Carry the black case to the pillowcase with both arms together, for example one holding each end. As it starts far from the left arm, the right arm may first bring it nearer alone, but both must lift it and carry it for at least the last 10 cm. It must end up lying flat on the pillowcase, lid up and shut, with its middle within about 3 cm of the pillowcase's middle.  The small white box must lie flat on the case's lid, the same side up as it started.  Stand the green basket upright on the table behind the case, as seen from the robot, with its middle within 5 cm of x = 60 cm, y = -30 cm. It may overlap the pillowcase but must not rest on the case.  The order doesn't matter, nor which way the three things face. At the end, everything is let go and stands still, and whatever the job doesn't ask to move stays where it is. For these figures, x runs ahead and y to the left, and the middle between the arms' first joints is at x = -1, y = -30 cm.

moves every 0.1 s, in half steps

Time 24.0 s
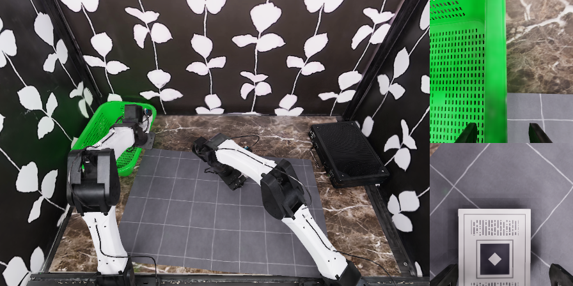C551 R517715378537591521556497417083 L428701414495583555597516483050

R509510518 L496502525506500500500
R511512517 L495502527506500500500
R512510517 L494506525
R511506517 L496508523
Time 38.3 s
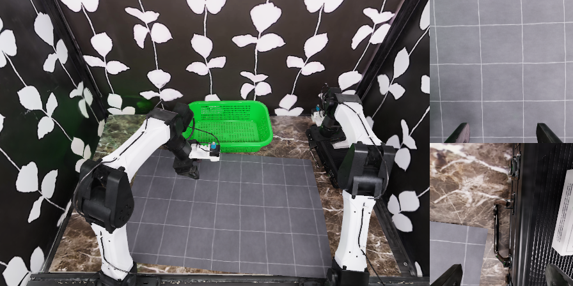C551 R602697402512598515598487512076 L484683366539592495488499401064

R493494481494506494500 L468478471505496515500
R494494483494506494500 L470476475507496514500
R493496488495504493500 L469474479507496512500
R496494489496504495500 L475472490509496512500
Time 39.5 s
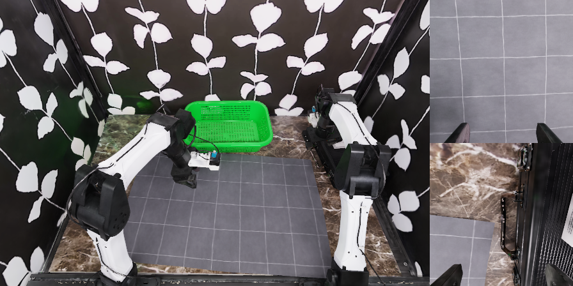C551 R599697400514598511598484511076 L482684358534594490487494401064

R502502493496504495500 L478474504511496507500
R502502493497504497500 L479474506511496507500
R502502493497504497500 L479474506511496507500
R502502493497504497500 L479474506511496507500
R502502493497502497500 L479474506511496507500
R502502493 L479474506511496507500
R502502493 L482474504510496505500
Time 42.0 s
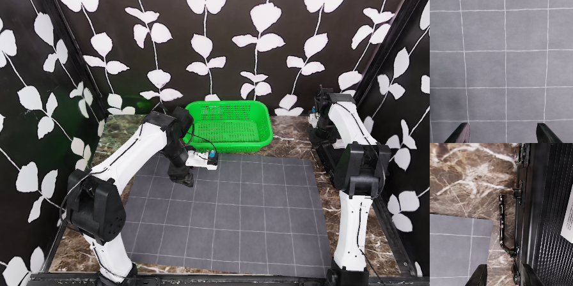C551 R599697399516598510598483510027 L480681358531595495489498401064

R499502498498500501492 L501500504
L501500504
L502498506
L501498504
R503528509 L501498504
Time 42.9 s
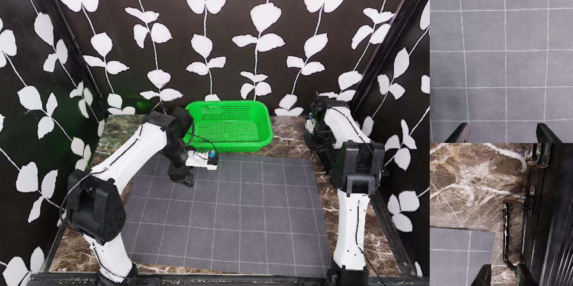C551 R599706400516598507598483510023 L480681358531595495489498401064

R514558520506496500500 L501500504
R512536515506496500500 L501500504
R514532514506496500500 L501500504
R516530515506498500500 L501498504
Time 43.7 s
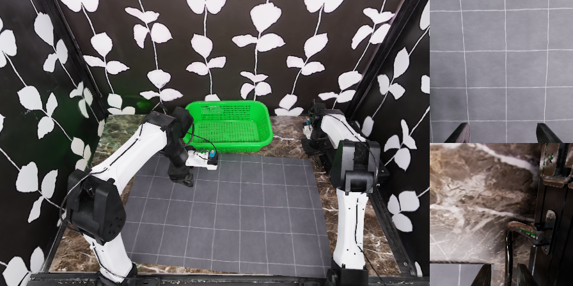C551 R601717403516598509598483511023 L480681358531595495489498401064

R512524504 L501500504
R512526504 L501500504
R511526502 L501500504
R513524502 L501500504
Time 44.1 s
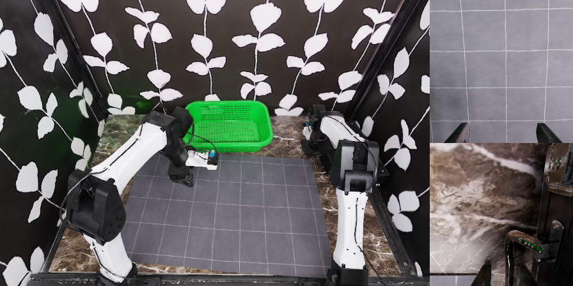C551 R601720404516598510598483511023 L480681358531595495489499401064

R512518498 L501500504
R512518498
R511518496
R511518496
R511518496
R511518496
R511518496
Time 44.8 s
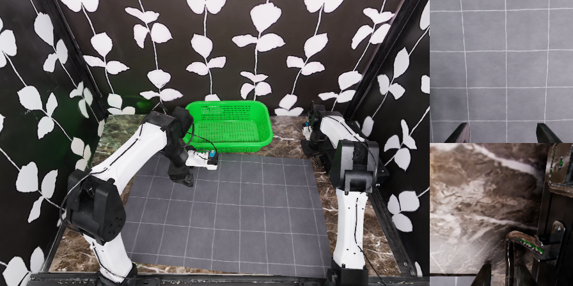C551 R601720404516598510598483511023 L480681358531595495489499401064

R511518496
R511518496498500501476
R511518496498500501476
R505516496497500503492
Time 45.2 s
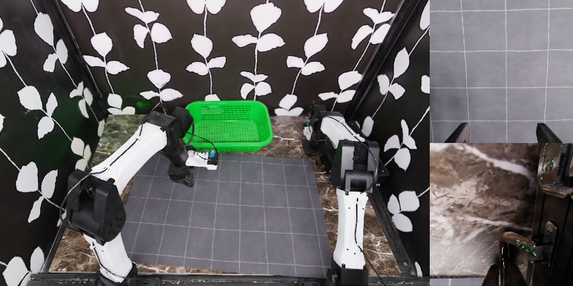C551 R602720404518598510597481511009 L480681358531595495489499401064

R502518495497500503492
R502516495497500503492
R502516495
R502516495
R502516495
R502518495
R499494498499498509492
R496472501501498515492
R495450508503498520492
R491428512505498526492
R490426512506498523492
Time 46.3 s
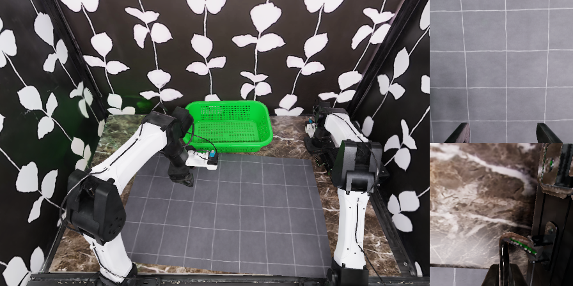C551 R602716405510599510599489510009 L480681358531595495489499401064

R487428511506496517492
R487440511508496510492
R490448508508496504492
R490452508507496502492
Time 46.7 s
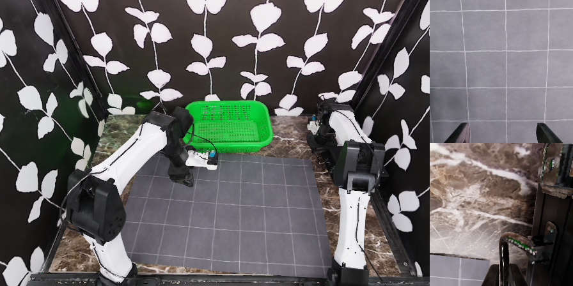C551 R602714405505599510599494510009 L480681358531595495489499401064

R492454507509496501492
R492452507509496501492
R492454507508496499492
R492454507508496499492
R492454507508496499492
R492454507509496501492
R492454507509496501492
R492454507508496499492
R492454507508496499492
R492454507508496499492
R492454507508496499492
R492454507508496499492
R491456505506496500492
R488458502506498500492
R482462496508498499492
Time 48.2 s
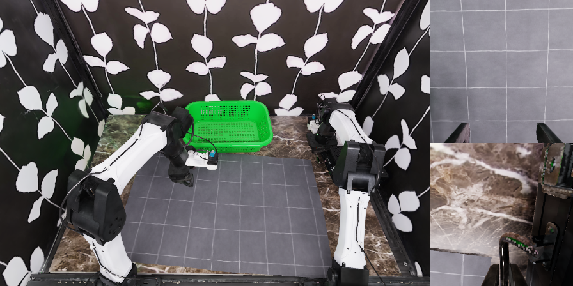C551 R602713405504599510599495510009 L480681358531595495489499401064

R472466489508500499492
R460468478508502499492
R454472472506504500492
R445478465507508502492
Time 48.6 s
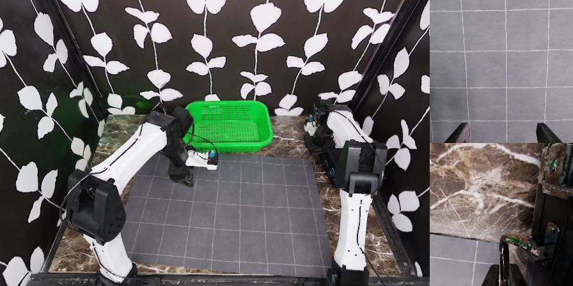C551 R597711401505599510599494512009 L480681358531595495489499401064

R439482461507510502492
R432484453508514504492
R426486450508516504492
R424488449508518505492
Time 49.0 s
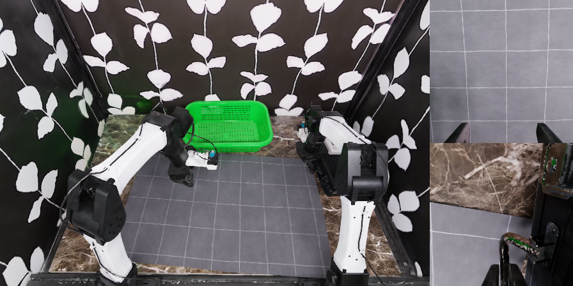C551 R587711391507599508599492512009 L480681358531595495489499401064

R423490452509520507492
R427490457511524507492
R434490458511524507492
R437492457511526507492
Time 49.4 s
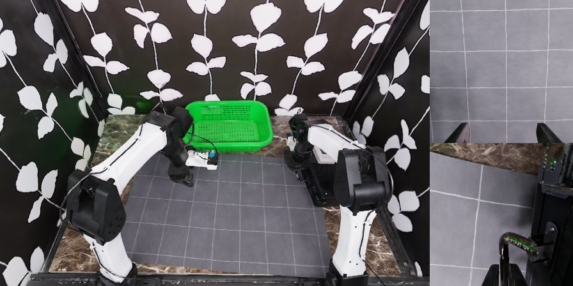C551 R574710381506599508599493510009 L480681358531595495489499401064

R439494454510526505492
R436496453510528505492
R435496451508528505492
R435498451508528505492
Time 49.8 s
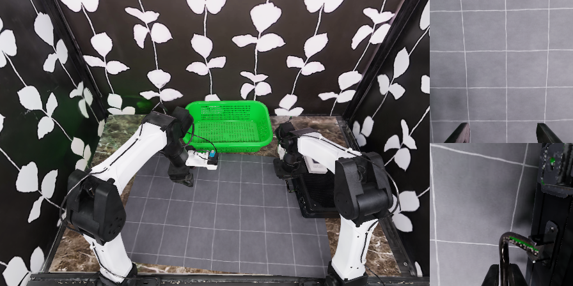C551 R563710372506599508600493506009 L480681358531595495489499401064

R437500451508528505492
R439502450508528505492
R442502451506528506492
R461500469506528504492
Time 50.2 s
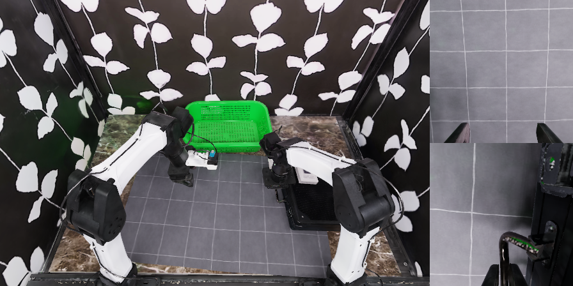C551 R552710362506599508600494502009 L480681358531595495489499401064

R470506475505526502492
R475514477504526501492
R484514480504522499492
R490524484502522495492
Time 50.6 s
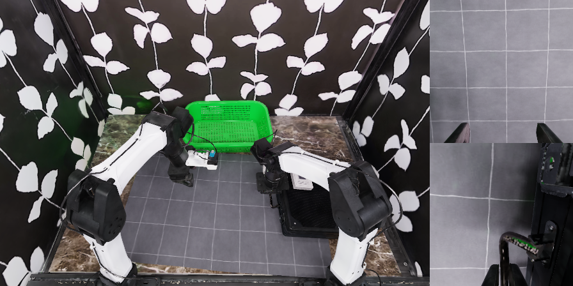C551 R548711359508599508600492499009 L480681358531595495489499401064

R498530490502520493492
R504538492501518491492
R508544493498518488492
R511546496498516488492
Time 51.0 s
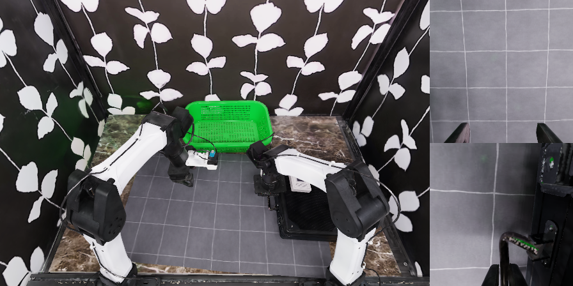C551 R546713357511599509599489498009 L480681358531595495489499401064

R514548497498516488492
R513546495496516489492
R513544495497516491492
R516544496497516491492
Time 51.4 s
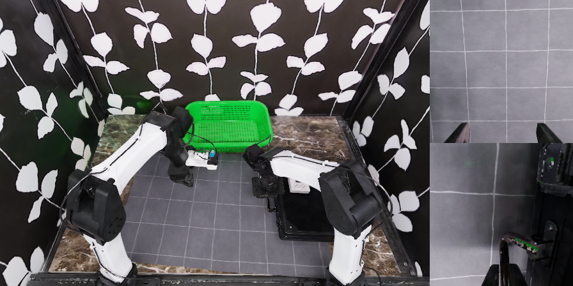C551 R546715357515599509599485498009 L480681358531595495489499401064

R515542495497516491492
R515540495495516493492
R516536496496516495492
R516534496497516497492
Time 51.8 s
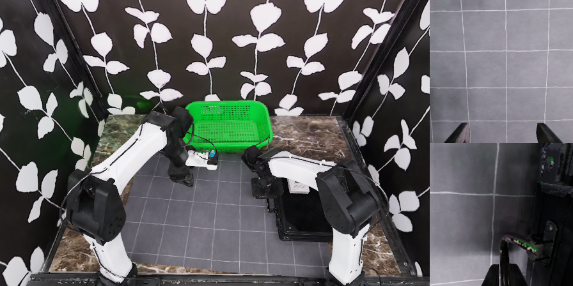C551 R546716357517598509599483498009 L480681358531595495489499401064

R513532495497516497492
R513532495497516497492
R513532495497516497492
R513532495497516497492
R513532495497516497492
R516532496497516497492
R516532496497516497492
R513532495497516497492
R513532495497516497492
R513532495497516497492
R516532496497516497492
R513532495497516497492
R514532497497516497492
R513532495497516497492
R516532496497516497492
R513532495497516497492
R513532495497516497492
R513532495497516497492
R516532496497516497492
R516532496497516497492
R511530494497516497492
R511526494496514499492
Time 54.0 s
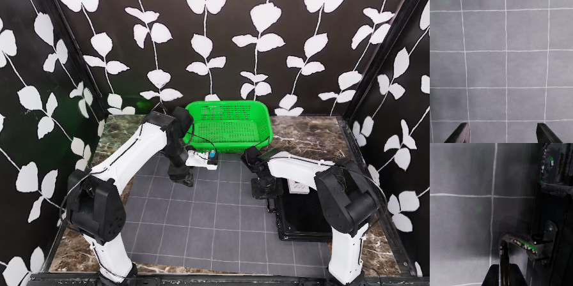C551 R546717357518598509598482497009 L480681358531595495489499401064

R511526494497514499492
R508524493496514499492
R508524493496514499492
R509524495497514499516 L500500500500500500466
R509524495497514499516 L500500500500500500466
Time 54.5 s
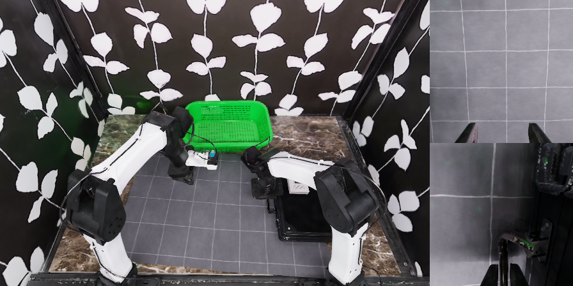C551 R546717357518598508598482496010 L480681358531595495489499401049

R509524495496512499513 L500500500500500500482
R509524495496508499500
R509524495495506498500
R511524494495504498500
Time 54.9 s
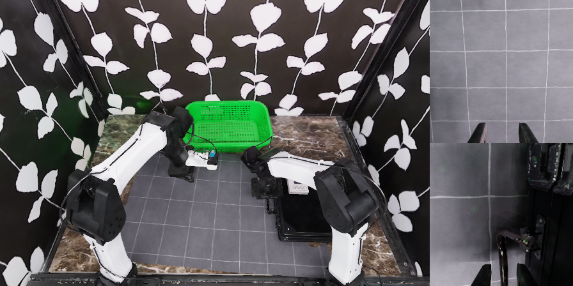C551 R546717357518598508598483492023 L480681358531595495489499401032

R511524494495504498500
R511524494495504498500
R505492492495504498500
R498462490495504498500
R494432489
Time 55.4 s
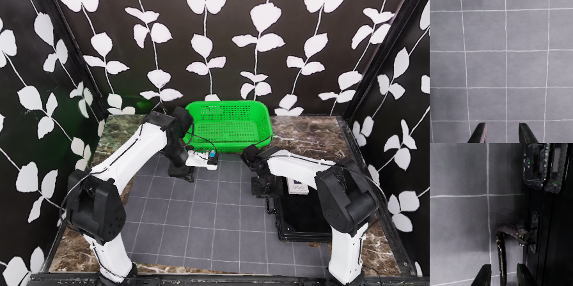C551 R546714357518598507598483491023 L480681358531595495489499401032

R491414486
R492406479496502499500
R495408474494502500500
R505416473492504507500
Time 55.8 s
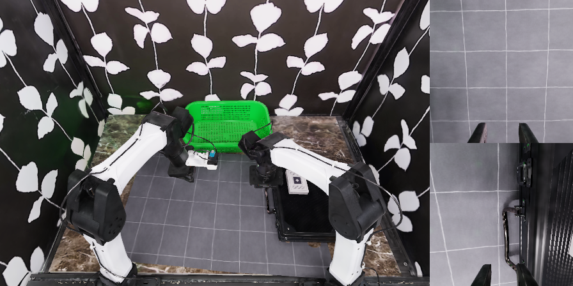C551 R542697358515598511599486490023 L480681358531595495489499401032

R511420472494504513500
R529434475497506527500
R542442480500506540500
R574476488503506548500 L543514489
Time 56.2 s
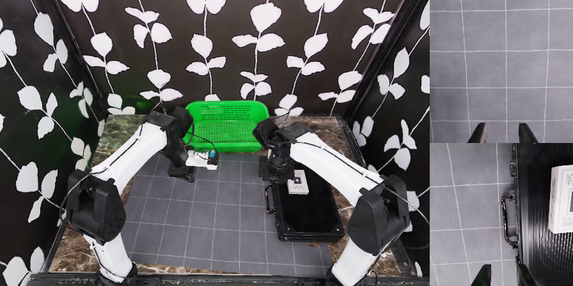C551 R547684355500599513599502485023 L480681358531595495489499401032

R592510490504502552500 L585528477499498498500
R597534497507498555500 L621540469
R589536506511494560500 L637548467497494499500
R582530515518490561500 L634556477497488499500
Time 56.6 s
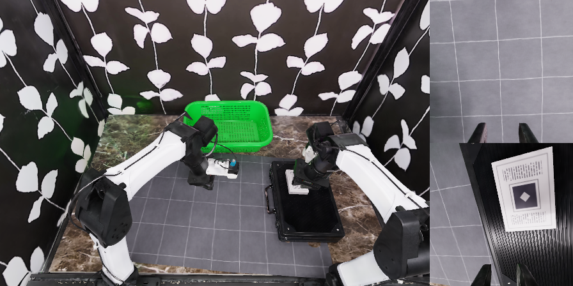C551 R567686352477596515593526475023 L497685351532595495486499401032

R578524516523488562500 L632562482498484501500
R578522514525486563500 L632560484498484501500
R578520510525486563500 L637554484501484497500
R576524509523486564500 L642546487502484495500
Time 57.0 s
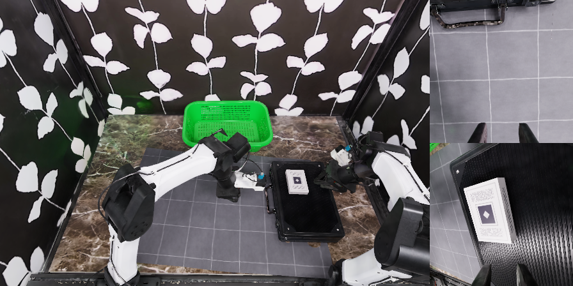C551 R583688354456586525583550474023 L515693346531595493488497401032

R572526504523486562500 L642542487504484494500
R561514503522486556500 L632538488502486495500
R553504504525490551500 L617538489503486497500
R530500502521490541500 L585532494501488497500
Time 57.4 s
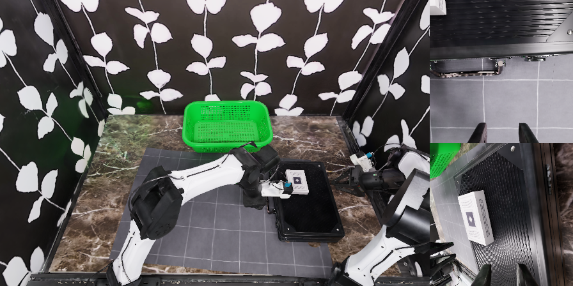C551 R598692355436571529568570478023 L535699342533594495492498400032

R516500496517492534500 L561526499502490499500
R498498494511494526500 L536518504502492499500
R492498496507496519500 L524512506
R489500498504498516500 L516512503
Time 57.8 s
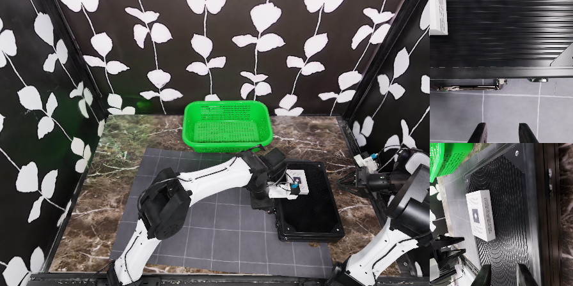C551 R601692355429563531562577485023 L541701342533594497495498400032

R493504498501500515500 L516512503
R493506498501502515500 L516512503
R493508498501502515500 L515512501
R493508498500502513500 L515512501
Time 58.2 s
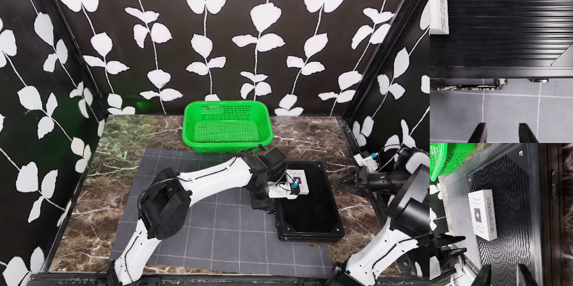C551 R601691355428562531562577487023 L541701342533594497496498400032

R495508498498502513500 L515512501
R495510498498502513500 L515512501
R495510498498504513500 L515512501
R496510499498504513500 L515512501
R496510499498504513500 L515512501
R496510499498504513500 L515512501
R496510499498502513500 L515512501
R496510499498504513500 L513510502
R495508498500502511500 L509508501
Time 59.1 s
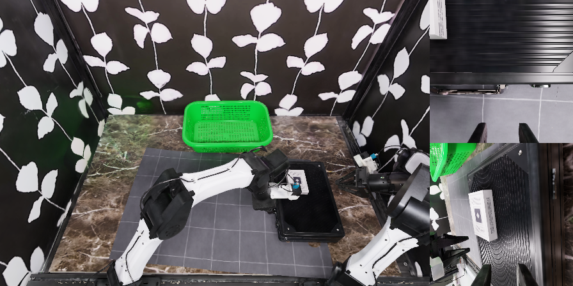C551 R601692355427561531560579486023 L542702342533594497496499400032

R495504498502502510500 L505502502
R495506498501502508500 L503500503
R497506497499502509500
R497506497499502509500
R496506495499502509500
R497506497499502509500
R494506496499502509500
